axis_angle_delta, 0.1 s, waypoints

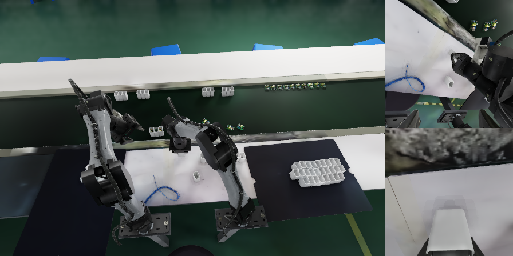R 329 39 53, 1 1 -100, -9 -100 -1, 35. L 301 207 287, 19 -43 -88, 53 -72 46, 62. Camera -157 8 984, 56 -3 -83, -7 -100 -1

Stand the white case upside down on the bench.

right position: -0.1 -0.1 4.4; rotation: 0.85 -0.49 0.18 13.4; gripper: 0.0
left position: 1.0 -3.9 -3.0; rotation: -0.78 0.41 0.47 13.5; gripper: 6.1
